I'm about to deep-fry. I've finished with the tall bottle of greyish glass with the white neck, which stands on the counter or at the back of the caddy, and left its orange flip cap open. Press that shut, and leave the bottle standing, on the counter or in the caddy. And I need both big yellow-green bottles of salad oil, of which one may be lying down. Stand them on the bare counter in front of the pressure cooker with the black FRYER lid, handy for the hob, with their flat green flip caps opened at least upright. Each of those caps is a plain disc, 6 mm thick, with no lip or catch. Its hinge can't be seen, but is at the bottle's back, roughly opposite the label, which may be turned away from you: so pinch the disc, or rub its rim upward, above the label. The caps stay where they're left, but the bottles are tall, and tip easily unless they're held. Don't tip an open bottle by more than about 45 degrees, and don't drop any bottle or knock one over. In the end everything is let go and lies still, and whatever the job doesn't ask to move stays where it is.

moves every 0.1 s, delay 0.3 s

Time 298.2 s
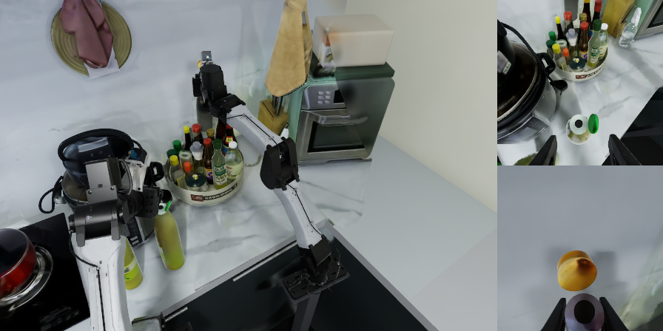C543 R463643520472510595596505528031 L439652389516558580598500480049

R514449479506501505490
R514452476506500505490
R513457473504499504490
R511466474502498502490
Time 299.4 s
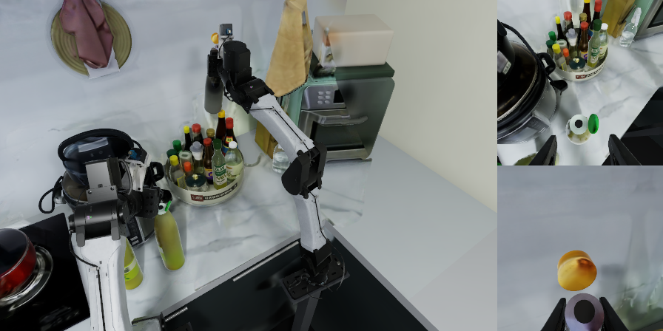C543 R479610496466499594594507534031 L439652389516558580598500480049

R494522473492486494490
R495525468490484493490
R494522475492487494490
R494518472493486494490
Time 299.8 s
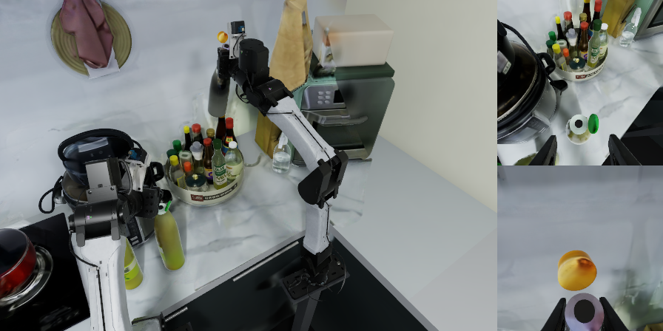C543 R483605483456500590590507544031 L439652389516558580598500480049

R492518469493485494490
R491522464492483492490
R489525474492486493490
R487528472492485492490
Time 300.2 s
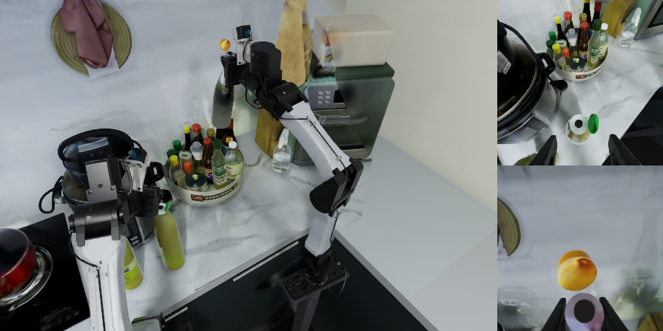C543 R486605472446505584584505554031 L439652389516558580598500480049

R485533471492484491490
R484536470491483490490
R483545470491482490490
R483550472492482490490
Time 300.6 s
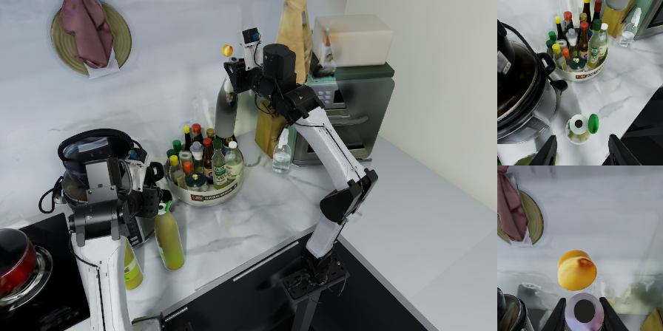C543 R488605460436508576577504564031 L439652389516558580598500480049

R482550480492484491490
R479553489493486492490 L506503509500502500500
R478556495494487493490 L512505519501504499500
R478562498495487494490 L516507526502505499500
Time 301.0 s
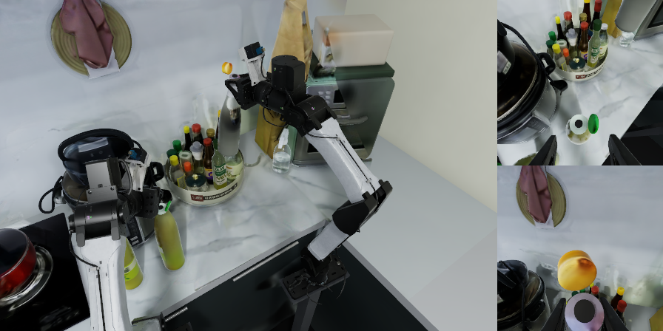C543 R488612448426515566567502574031 L439652389516558580598500480049

R478560501497488496490 L514507530503504499500
R479554501498488498490 L512504531505503500500
R482548503500489499490 L512502531506502500500
R485534504501492500490 L508497523506501500500
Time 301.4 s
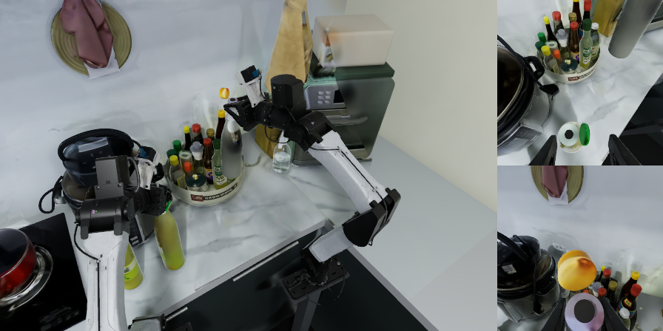C543 R486628442421523556558502581031 L444655394523559578596498473049

R485534503501492500490 L508497524506501500500
R485538502500491500490 L509499526506501500500
R485547501499490500490 L514502529505503500500
R486543502498491499490 L510501524504502500500
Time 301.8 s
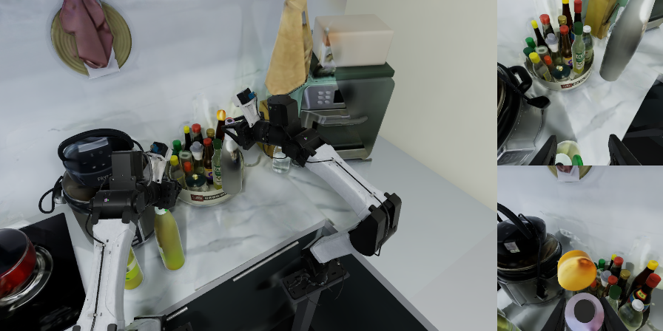C543 R484642441417526549551502586031 L449658402527557577595498468049

R486545501498491498490 L510500525505502500500
R487545500499491499490 L511500525505502499500
R488549499499490499490 L514502528505503499500
R489540500498492499490 L510502523504502499500
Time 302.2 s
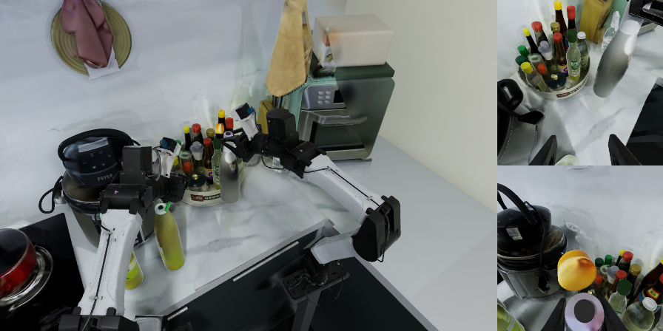C543 R482653440414526544546501589031 L453660410531555577593498464049

R490542500498492499490 L513502527505503499500
R490542500499493499490 L517501530506505499500
R491541501499494499490 L518501529506505499500
R493540501498495499490 L517502528505505499500
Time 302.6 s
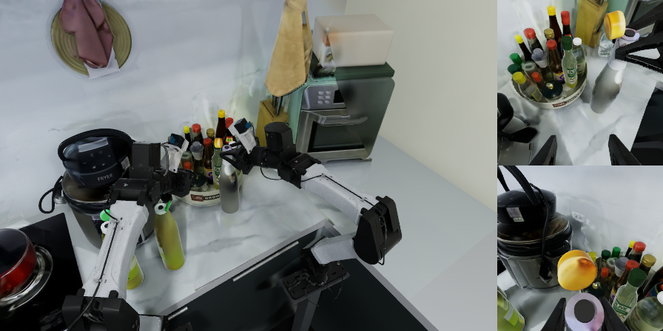C543 R481665439412527539541501591031 L457662417534554577592498461049

R494533501498496499490 L515499524505505499500
R494529502498497500490 L514498522505505498500
R494527502497497499490 L513496519505504498500
R495526502497497499490 L512493516506504499500
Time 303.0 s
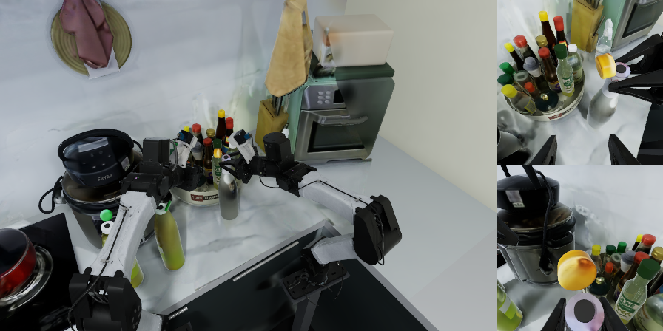C543 R480674438411527536538500593031 L462665425538552577590499456049

R495524501496497498490 L509491512506503499500
R495526501496497498490 L506490508505502499500
R495528501495497497490 L504491505504501500500
R495529501495497497490 L503491504503501500500
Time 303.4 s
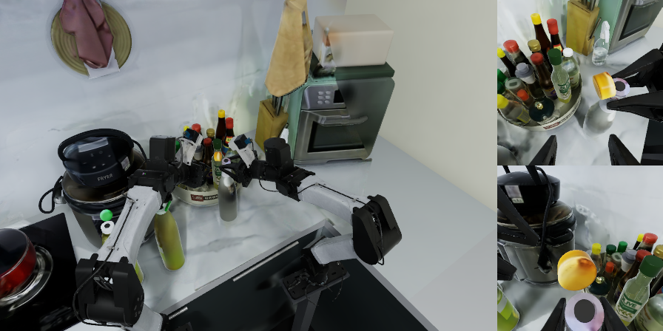C543 R480676438410524537537499593031 L465667430541550576588498453049

R495530501494497497490 L503492503
R495531502495498497490 L502492504
R495530502495498497490 L502492503
R495528502494498496490 L502493502
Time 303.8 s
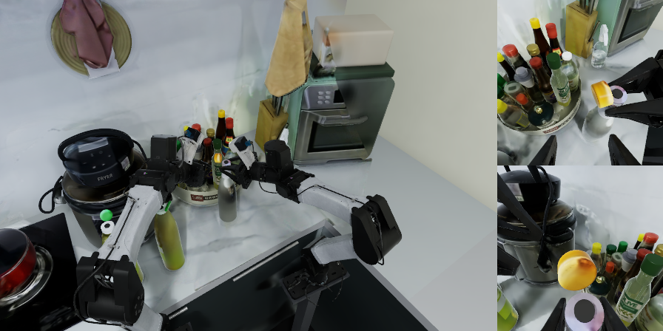C543 R480678438410524537537498593031 L466667431542549576588499453049

R495526502494498496490 L501495501
R495524502494498496490 L500498501
R495524502494498496490
R495524502494498496490
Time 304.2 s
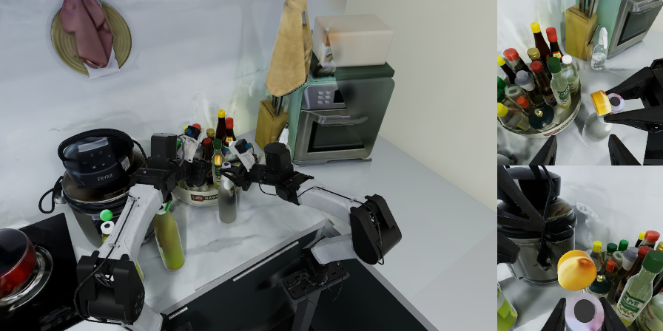C543 R480680438410523537537498593031 L466665432542548577588499452049

R495524502494498496490
R496522501495498497490
R498516499496498498490
R499507498
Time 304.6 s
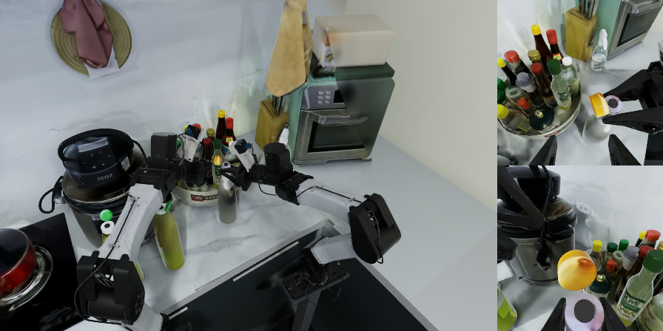C543 R479680438410524536537498593031 L466664432542547577588500452049

R500505499
R501506500
R501505500
R501505500
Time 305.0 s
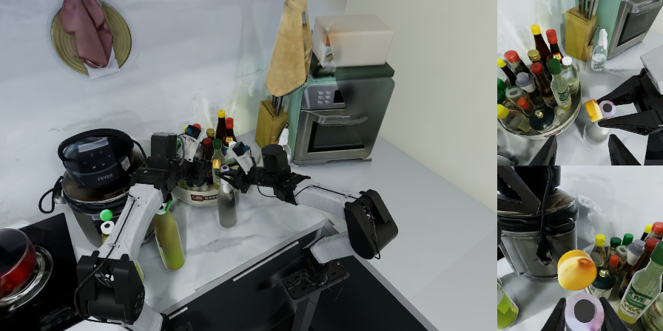C543 R478684438410526534535500594031 L467665432542547577588500452049

R501505500
R501505500
R500505500
R500505500
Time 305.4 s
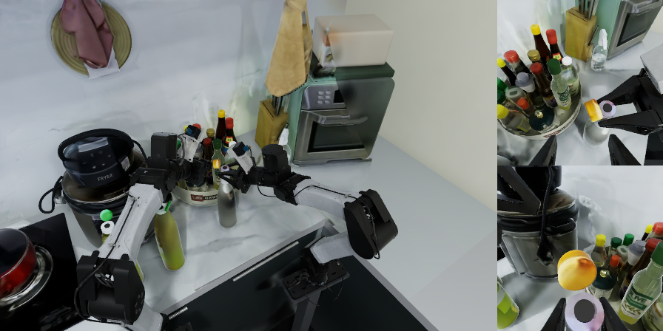C543 R478684438409526534535500594031 L467665432542547577588500452049

R500505500
R501505500
R501505500 L502504506499500495460
R501505500 L503507513498500491460
R500505500 L505511519497501487471
R500505500 L503513521495500484492
R501504500 L503512521495500483500
R501504500 L505511520495500482500
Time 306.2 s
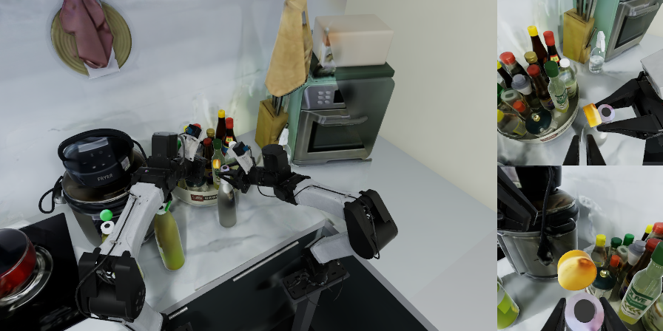C543 R478684438409526534535500594031 L468666434545546576587496451005

R501504500 L510508512497500487500
R501504500 L514506504498500491500
R501504500 L516501498499499495500
R500504500 L517499496499500497500
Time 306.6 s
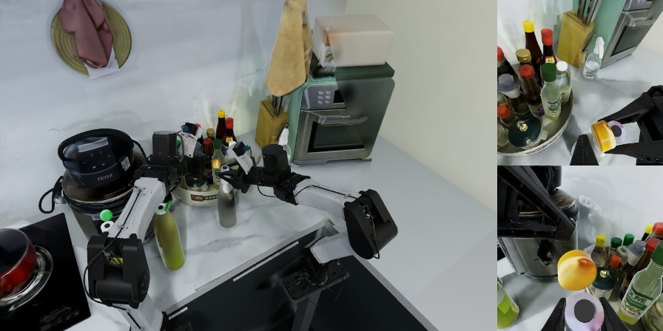C543 R478684438409526534535500594031 L469670441551542575586482451000

R501504500 L515499496
R500504500 L513499496498498499500
R500504499 L517500495
R500504498 L520501494
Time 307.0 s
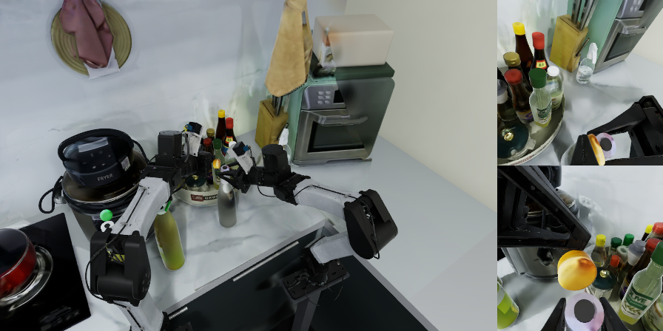C543 R478684438409526534535501594031 L473669442554540574584478451000

R500504498 L519504493497500499500
R500504499 L513508495497498499500
R500504499 L509511497497497500500
R500504499 L505514498497496500500
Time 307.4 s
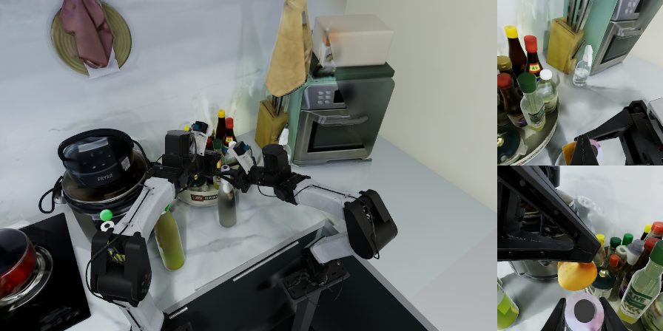C543 R478684439410526534535501593031 L478668442555539574584478450000

R500504500 L502514499497496500500
R501503500 L499516499498496500500
R501504500 L499515500498497500500
R500504500 L498514499498497500500
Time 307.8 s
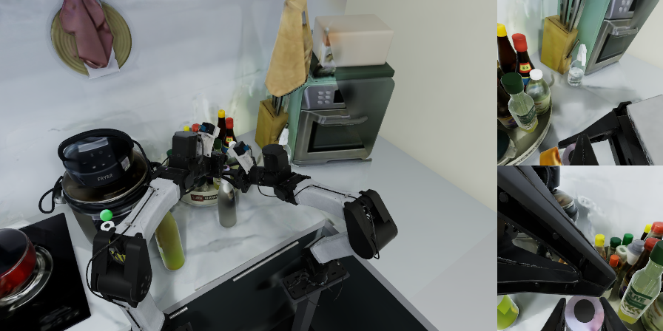C543 R478684439410526534535501593031 L483669440555539574583477449000

R500504500 L498512499
R501503500 L498513499
R500503499 L498512499
R500503499 L498509499
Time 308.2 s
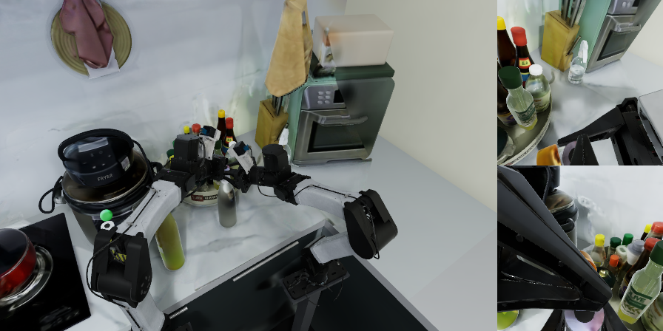C543 R478684439410526534535501593031 L483671440555540574584477450000

R500503499 L499507499
R500503499 L499507499
R500503499 L498508499
R500503499 L498506499
